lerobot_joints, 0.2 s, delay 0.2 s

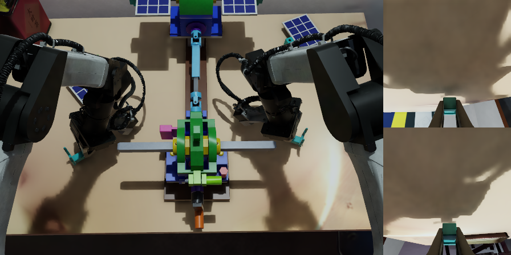R joints 20 148 92 -49 17 -45, 362 -231 33, -14 -36 -92, 93 -38 1, 15. L joints -18 151 94 -57 -15 35, 332 245 28, -30 37 -88, -82 -56 5, 15. Camera 12 -7 856, 41 0 -91, -1 -100 -1
{"right_j1.pos": 20.3, "right_j2.pos": 148.1, "right_j3.pos": 91.9, "right_j4.pos": -49.1, "right_j5.pos": 17.1, "right_j6.pos": -45.3, "right_grip.pos": 16, "left_j1.pos": -18.4, "left_j2.pos": 151.1, "left_j3.pos": 93.8, "left_j4.pos": -57.1, "left_j5.pos": -14.6, "left_j6.pos": 34.7, "left_grip.pos": 16}

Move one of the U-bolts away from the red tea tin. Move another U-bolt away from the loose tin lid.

{"right_j1.pos": 20.3, "right_j2.pos": 148.1, "right_j3.pos": 91.9, "right_j4.pos": -49.1, "right_j5.pos": 17.1, "right_j6.pos": -45.3, "right_grip.pos": 0, "left_j1.pos": -19.0, "left_j2.pos": 149.7, "left_j3.pos": 93.7, "left_j4.pos": -54.6, "left_j5.pos": -17.7, "left_j6.pos": 37.1, "left_grip.pos": 0}
